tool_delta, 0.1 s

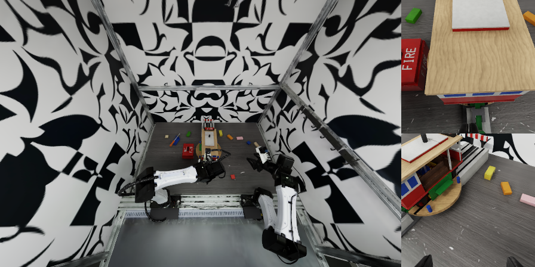R 335 664 334, -48 46 75, 84 0 54, 60. L 49 715 337, 7 61 79, 100 -1 -7, 0. Camera 904, 1 78 62, 100 -1 0

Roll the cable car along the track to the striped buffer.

R500500500500500500501 L473517517504505497500
